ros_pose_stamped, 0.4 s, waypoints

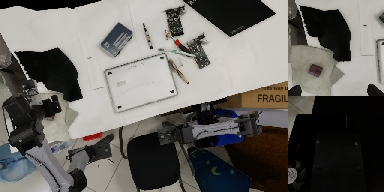R 125 -418 121, 73 4 -68, 3 -100 -3, 57. L 274 281 633, 49 2 -87, 1 -100 -2, 92. Camera 144 -79 1554, 6 -2 -100, -23 -97 0
right_pose: {position: {x: 0.1245, y: -0.4183, z: 0.1206}, orientation: {x: -0.916, y: -0.006, z: -0.401, w: 0.022}}
right_gripper: {position: 0.0569}
left_pose: {position: {x: 0.2739, y: 0.2810, z: 0.6333}, orientation: {x: -0.968, y: 0.000, z: -0.252, w: 0.012}}
left_gripper: {position: 0.0920}

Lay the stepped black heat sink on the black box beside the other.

right_pose: {position: {x: 0.1383, y: -0.4228, z: 0.1155}, orientation: {x: -0.915, y: -0.005, z: -0.404, w: 0.001}}
right_gripper: {position: 0.0424}
left_pose: {position: {x: 0.2738, y: 0.2810, z: 0.6335}, orientation: {x: -0.968, y: 0.000, z: -0.252, w: 0.012}}
